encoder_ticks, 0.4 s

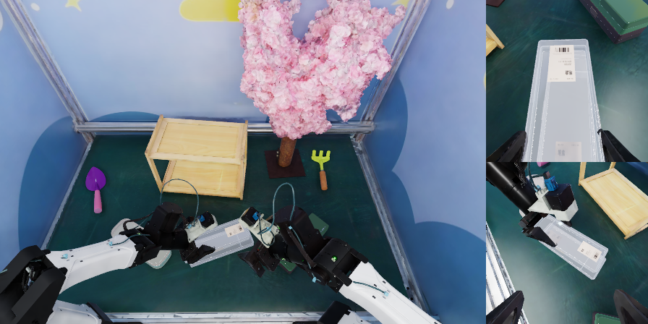R joints 43 51 48 -40 -9 -9, 182 -94 203, 42 62 -67, 83 -56 0, 91. L joints -37 84 36 1 23 20, 244 37 70, 28 -70 -66, -92 -39 2, 71. Camera -112 -62 890, 63 -1 -78, -1 -100 1
2541,2625,2593,1597,1942,1950,91,1626,3000,2458,2062,2309,2276,71

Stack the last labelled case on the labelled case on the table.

2541,2625,2593,1597,1942,1950,92,1618,3031,2437,2158,2332,2290,30
